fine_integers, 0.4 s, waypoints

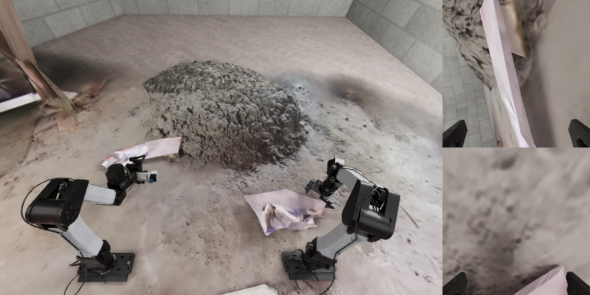R 256 -511 32, -1 0 -100, -72 -69 1, 94. L 425 343 71, 89 -25 -38, -36 10 -93, 94. Camera -94 -36 872, 62 -2 -79, -1 -100 1
25601,-51114,3194,28863,-12352,-152,9414,42538,34299,7114,-13114,17209,-11595,9448

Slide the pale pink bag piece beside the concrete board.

23406,-45549,3329,28873,-12350,-123,9410,46042,33551,5767,-13012,16975,-11707,9460
